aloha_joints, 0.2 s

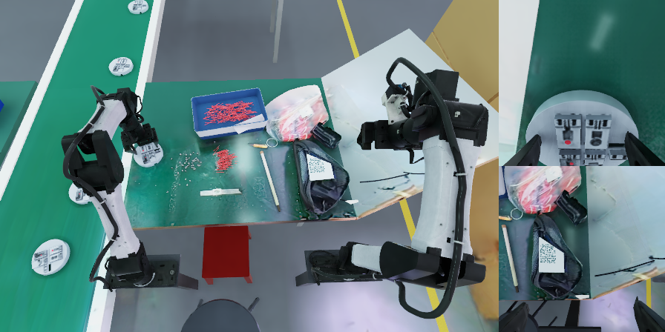R joints -13 78 99 -85 -6 -11, 274 -353 299, 45 1 -89, -1 -100 -1, 92. L joints 7 131 108 -68 1 -14, 436 363 29, -1 -1 -100, 37 -93 0, 73. Camera -82 -19 855, 46 0 -89, -3 -100 -1
[0.126, 2.293, 1.889, -1.189, 0.018, -0.251, 0.79, -0.230, 1.366, 1.728, -1.491, -0.105, -0.189, 1.00]

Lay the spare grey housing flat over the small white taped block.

[0.125, 2.293, 1.889, -1.189, 0.018, -0.251, 0.80, -0.230, 1.366, 1.728, -1.491, -0.105, -0.189, 1.00]
